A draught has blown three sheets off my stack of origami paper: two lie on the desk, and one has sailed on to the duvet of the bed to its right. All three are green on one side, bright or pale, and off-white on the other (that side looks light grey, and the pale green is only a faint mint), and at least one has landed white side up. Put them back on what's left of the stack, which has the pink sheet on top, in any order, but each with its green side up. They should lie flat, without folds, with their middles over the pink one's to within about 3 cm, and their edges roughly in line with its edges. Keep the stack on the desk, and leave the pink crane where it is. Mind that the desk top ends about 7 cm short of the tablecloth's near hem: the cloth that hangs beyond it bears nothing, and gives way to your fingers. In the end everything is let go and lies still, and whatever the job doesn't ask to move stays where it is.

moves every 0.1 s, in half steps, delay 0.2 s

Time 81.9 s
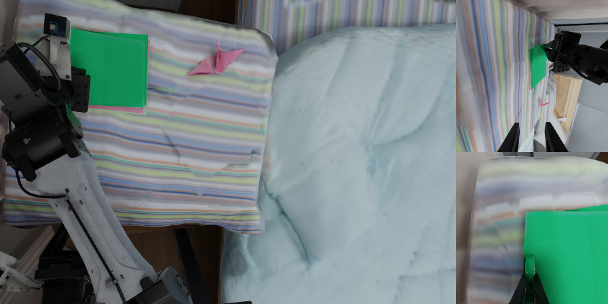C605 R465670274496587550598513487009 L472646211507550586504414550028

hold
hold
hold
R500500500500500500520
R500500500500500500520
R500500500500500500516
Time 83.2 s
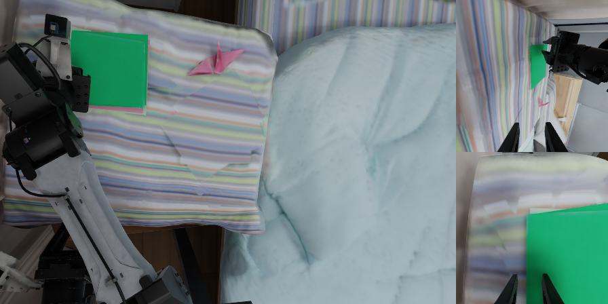C605 R465671274496587549598512487028 L472646211507550586504414550028

R495400485
R497384466
R500382429
R492364404
R487362397507500505500
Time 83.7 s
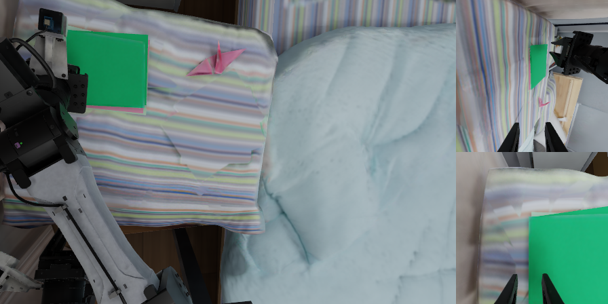C605 R465662271498588547599510487028 L472646211507550586504414550028

R486378403509500506500
R493418428507504505500
R500450451505506503500
R503472475505506503500
R507476484503504504500
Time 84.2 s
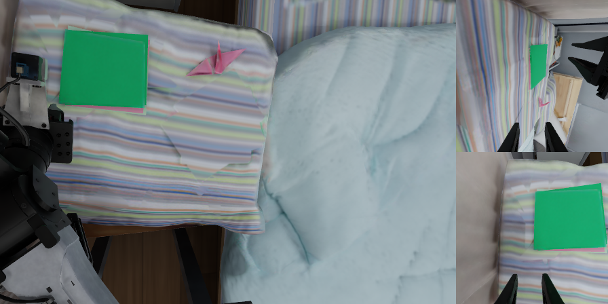C605 R462645255496588548599511489028 L472646211507550586504414550028

R503464493507504505500
R500454498509504506500
R500454498509502506500
R500454498509502506500
R500458498507502507500
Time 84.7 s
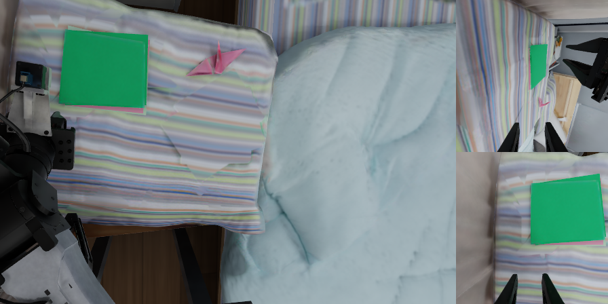C605 R463647253498589546599509487028 L472646211507550586504414550028

R500472498505502503500
R498492498
R498506498
R498508498
R500508500
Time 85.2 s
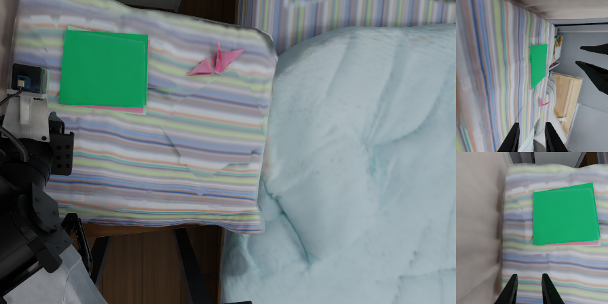C605 R463641253496587550598513487028 L472646211507550586504414550028

R500508502
R500508502
R500508502
R498508502
R500510502
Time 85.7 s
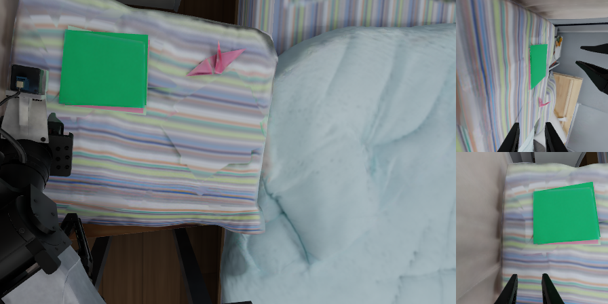C605 R463640252496587550598513487028 L472646211507550586504414550028

R498510502
R500510502
R500510502
R500504500
hold
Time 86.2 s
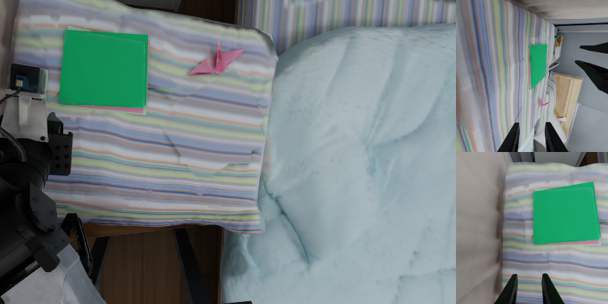C605 R463641253496587549598512487028 L472646211507550586504414550028

hold
hold
hold
hold
hold
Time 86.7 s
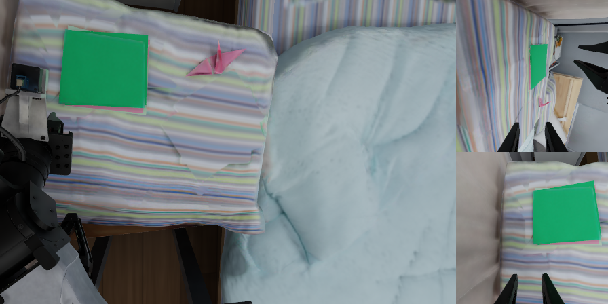C605 R463642253496587549598512487028 L472646211507550586504414550028

hold
hold
hold
hold
hold
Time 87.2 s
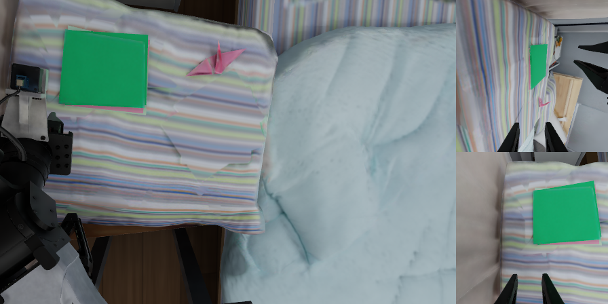C605 R463642253496587549598512487028 L472646211507550586504414550028

hold
hold
hold
hold
hold
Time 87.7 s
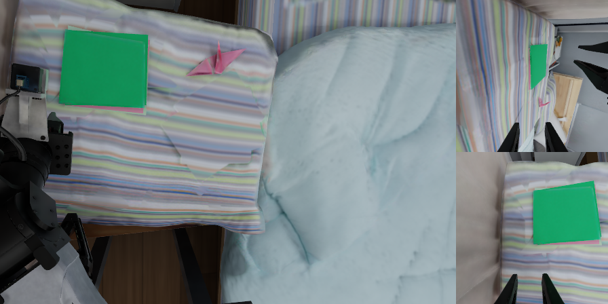C605 R463642253496587549598512487028 L472646211507550586504414550028

done
